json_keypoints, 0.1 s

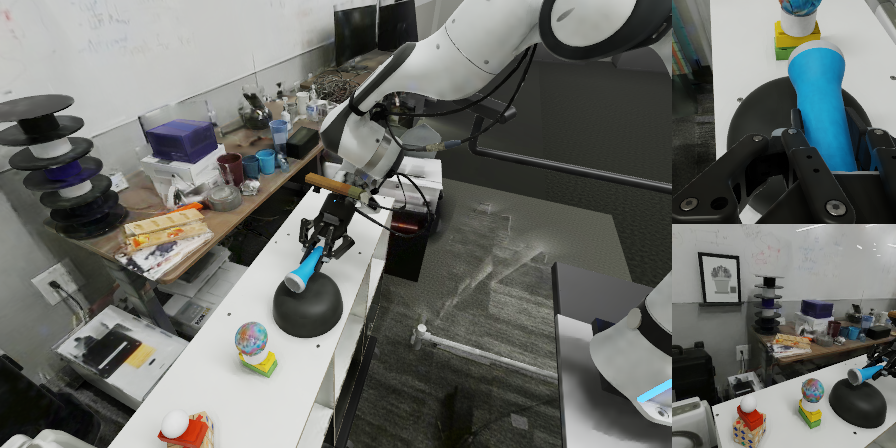R 618 53 112, 9 83 -55, 99 -11 0, 34. Camera 356 477 633, 33 -70 -63, -90 -43 0
{"arm": {"points": [607.0, -46.5, 178.2, 591.1, 55.9, 111.8, 645.1, 49.9, 111.9]}}

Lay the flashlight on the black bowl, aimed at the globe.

{"arm": {"points": [599.9, -38.1, 167.6, 591.7, 67.7, 108.1, 632.0, 63.0, 108.0]}}
